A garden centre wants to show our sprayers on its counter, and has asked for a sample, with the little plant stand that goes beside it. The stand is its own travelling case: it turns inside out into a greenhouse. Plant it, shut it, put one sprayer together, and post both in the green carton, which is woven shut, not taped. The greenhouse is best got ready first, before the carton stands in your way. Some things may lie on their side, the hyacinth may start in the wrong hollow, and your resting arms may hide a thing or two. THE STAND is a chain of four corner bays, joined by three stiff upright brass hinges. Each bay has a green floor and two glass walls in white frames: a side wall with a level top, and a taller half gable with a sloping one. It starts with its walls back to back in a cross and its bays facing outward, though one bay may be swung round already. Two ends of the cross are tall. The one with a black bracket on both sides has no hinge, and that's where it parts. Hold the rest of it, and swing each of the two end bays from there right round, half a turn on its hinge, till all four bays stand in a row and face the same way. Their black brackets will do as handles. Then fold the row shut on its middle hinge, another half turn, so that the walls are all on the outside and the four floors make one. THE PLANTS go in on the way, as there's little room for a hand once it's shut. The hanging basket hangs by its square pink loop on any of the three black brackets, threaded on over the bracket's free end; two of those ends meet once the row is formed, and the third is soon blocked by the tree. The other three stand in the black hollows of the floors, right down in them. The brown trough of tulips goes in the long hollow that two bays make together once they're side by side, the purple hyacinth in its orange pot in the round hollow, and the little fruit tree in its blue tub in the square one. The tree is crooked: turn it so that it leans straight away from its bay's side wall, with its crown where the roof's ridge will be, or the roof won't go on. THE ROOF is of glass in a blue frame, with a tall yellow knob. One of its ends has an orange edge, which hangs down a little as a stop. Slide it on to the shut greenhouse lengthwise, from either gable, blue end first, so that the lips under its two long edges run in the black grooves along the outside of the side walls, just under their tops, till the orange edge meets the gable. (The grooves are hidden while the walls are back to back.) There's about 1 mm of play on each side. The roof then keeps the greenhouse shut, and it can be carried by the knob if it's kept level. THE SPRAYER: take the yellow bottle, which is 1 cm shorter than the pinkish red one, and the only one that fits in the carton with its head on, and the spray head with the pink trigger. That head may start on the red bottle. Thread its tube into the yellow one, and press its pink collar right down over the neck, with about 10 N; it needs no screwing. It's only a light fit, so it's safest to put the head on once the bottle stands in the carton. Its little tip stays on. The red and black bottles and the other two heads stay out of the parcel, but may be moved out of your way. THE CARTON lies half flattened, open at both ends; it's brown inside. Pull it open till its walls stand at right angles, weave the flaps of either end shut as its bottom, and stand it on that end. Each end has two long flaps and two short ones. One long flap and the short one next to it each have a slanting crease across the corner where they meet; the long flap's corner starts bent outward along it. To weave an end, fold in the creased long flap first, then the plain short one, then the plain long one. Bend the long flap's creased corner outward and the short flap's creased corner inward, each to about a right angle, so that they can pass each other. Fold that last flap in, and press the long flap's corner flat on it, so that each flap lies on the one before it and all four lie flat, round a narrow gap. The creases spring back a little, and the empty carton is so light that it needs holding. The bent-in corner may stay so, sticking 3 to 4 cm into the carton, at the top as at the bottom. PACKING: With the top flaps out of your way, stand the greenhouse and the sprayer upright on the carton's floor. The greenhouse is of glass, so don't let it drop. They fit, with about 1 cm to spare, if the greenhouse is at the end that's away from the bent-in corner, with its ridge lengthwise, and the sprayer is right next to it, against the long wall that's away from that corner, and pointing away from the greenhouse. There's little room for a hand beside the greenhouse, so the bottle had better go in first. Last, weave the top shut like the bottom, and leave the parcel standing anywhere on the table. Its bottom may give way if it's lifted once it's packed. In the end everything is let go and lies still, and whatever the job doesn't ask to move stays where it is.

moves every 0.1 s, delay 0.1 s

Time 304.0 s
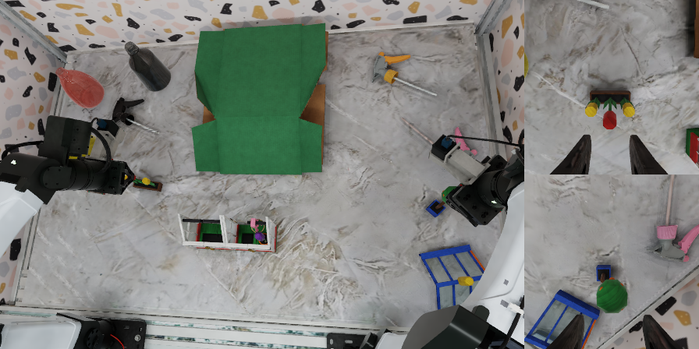C571 R564680288485598516573500568055 L391683305505597526598500482034

L501513505
L501512506
L501514505
L501516505
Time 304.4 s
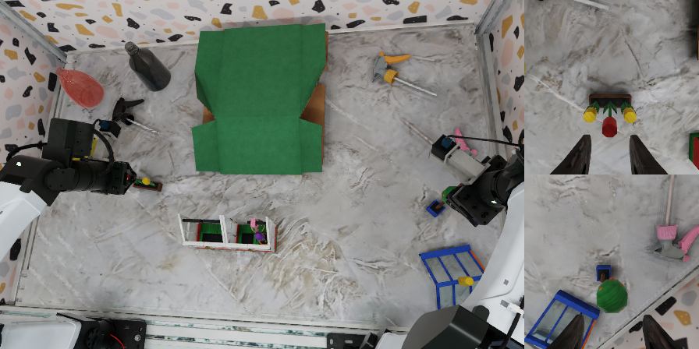C571 R564680288485598516573500568055 L391685306505596528598500482034

L501518504
L501518504
L501516503
L500514502
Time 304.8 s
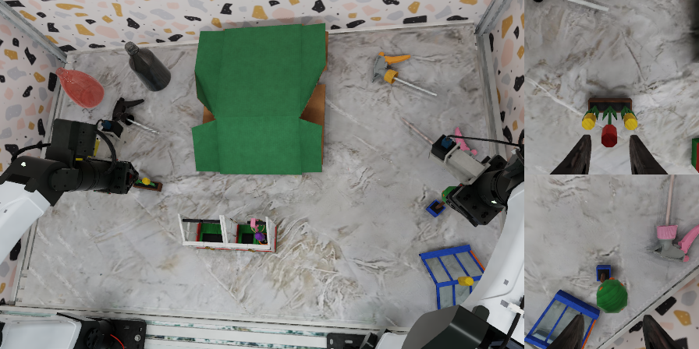C571 R564680288485598516573500568055 L392687307505596528598500482034

L500512501
L500511500
L500511500
L500511500
